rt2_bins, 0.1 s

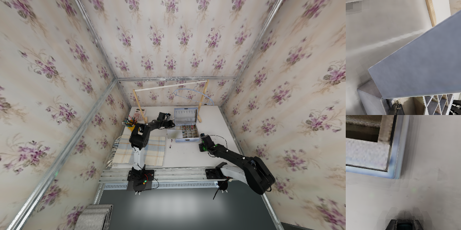R 227 -213 14, 49 10 -87, 18 -98 -1, 17. L 420 32 66, 22 -78 -58, -25 -62 74, 0. Camera -124 59 886, 64 -1 -77, -2 -100 0

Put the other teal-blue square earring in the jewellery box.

0 127 127 135 127 129 128 224 128 128 128 128 128 128 255
